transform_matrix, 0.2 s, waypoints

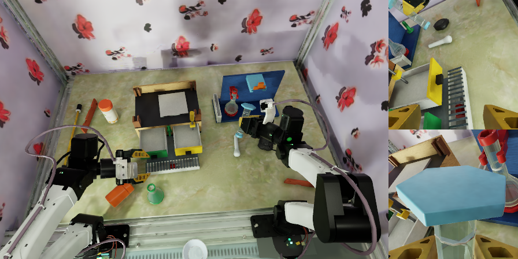R 339 -218 142, 73 60 -33, 42 -77 -47, 25. L 173 122 173, 17 -91 -38, -91 1 -41, 48. Camera -117 -19 841, 52 -2 -85, -7 -100 -2
right matrix: 0.543 0.424 0.725 0.339 -0.202 -0.772 0.602 -0.218 0.816 -0.473 -0.334 0.142; gripper: 0.025
left matrix: -0.379 -0.911 0.165 0.173 -0.411 0.005 -0.912 0.122 0.829 -0.413 -0.376 0.173; gripper: 0.048

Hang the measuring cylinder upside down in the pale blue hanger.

right matrix: 0.187 0.461 0.867 0.364 -0.070 -0.874 0.480 -0.266 0.980 -0.151 -0.131 0.162; gripper: 0.000
left matrix: -0.156 -0.988 0.015 0.125 -0.456 0.058 -0.888 0.155 0.876 -0.146 -0.459 0.152; gripper: 0.051
